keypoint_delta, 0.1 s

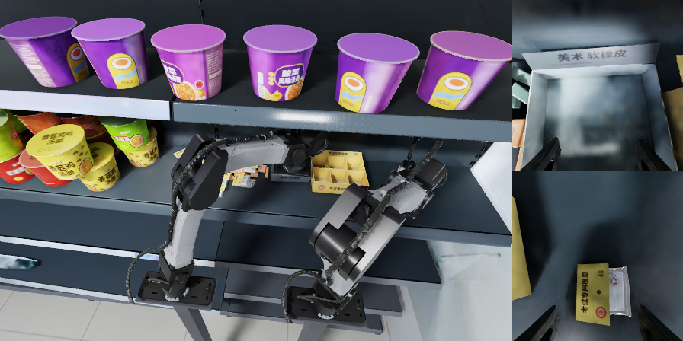R 401 633 504, 22 80 55, 92 2 -40, 75. L 115 622 646, 5 77 64, 99 2 -10, 71. Camera 657, 0 70 71, 100 0 0

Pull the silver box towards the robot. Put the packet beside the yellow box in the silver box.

R508518514513500499503496499 L495516489496520470504524469
